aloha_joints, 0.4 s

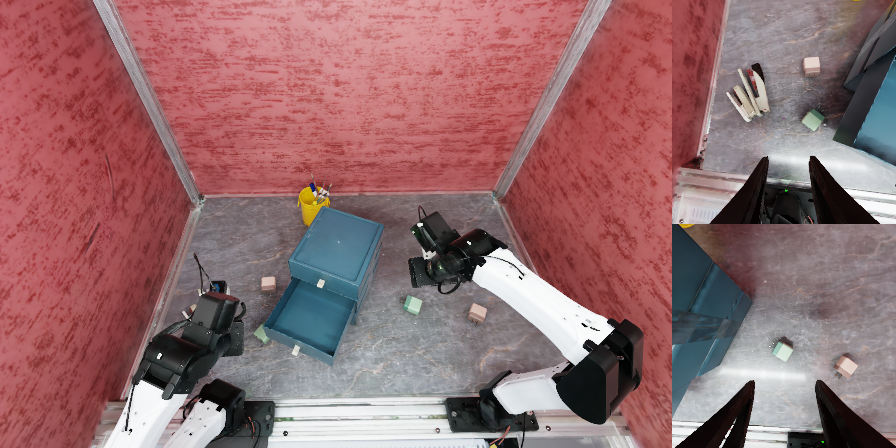R joints 32 80 73 -64 10 24, 273 -171 187, 38 1 -92, 9 -100 3, 59. L joints -21 32 46 -74 -17 -20, 145 301 173, 55 11 -83, 8 -99 -8, 39. Camera -141 57 880, 65 -1 -76, -2 -100 0
[-0.372, 0.559, 0.797, -1.284, -0.303, -0.347, 0.44, 0.563, 1.391, 1.278, -1.112, 0.180, 0.426, 0.66]

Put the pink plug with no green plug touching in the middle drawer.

[0.321, 0.604, 0.682, -1.110, 0.220, 0.353, 0.45, 0.462, 1.257, 1.138, -1.077, 0.220, 0.534, 0.73]
